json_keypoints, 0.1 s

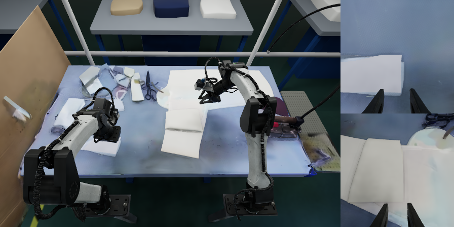R 469 -132 105, -5 67 -74, 100 6 -2, 26. L 270 289 72, 18 -3 -98, -14 -99 1, 35. Camera -105 40 825, 56 -2 -83, -1 -100 1
{"right": {"points": [475.1, -212.7, 193.6, 445.4, -133.9, 105.0, 491.8, -131.1, 104.2]}, "left": {"points": [248.9, 293.1, 190.0, 266.6, 261.9, 72.2, 274.3, 316.4, 71.8]}}

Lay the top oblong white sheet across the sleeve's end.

{"right": {"points": [475.1, -212.7, 193.6, 445.5, -133.9, 105.0, 491.6, -131.1, 104.2]}, "left": {"points": [247.9, 289.9, 167.1, 265.4, 259.1, 49.3, 273.0, 312.6, 48.9]}}
